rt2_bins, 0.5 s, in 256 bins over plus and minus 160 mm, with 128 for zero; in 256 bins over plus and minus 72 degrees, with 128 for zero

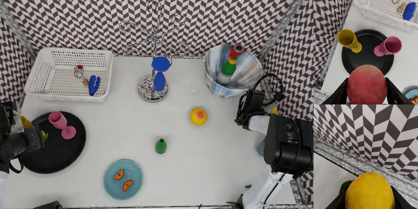R 416 -514 41, 39 -78 -48, -89 -45 2, 65. L 233 377 205, 51 17 -84, 31 -95 0, 62. Camera -12 4 851, 49 -4 -87, -2 -100 3

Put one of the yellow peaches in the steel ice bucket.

0 128 128 128 128 128 128 188 113 127 86 129 124 132 196
